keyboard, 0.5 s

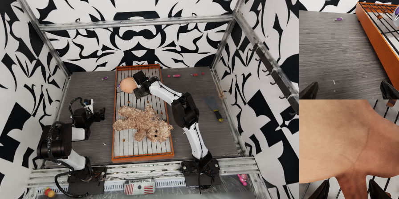R -67 875 645, -23 87 44, 88 -1 47, 57. L -346 905 541, 13 44 89, 99 -11 -9, 90. Camera 980, -1 83 56, 100 1 0

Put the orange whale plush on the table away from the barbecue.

R> r1 x26
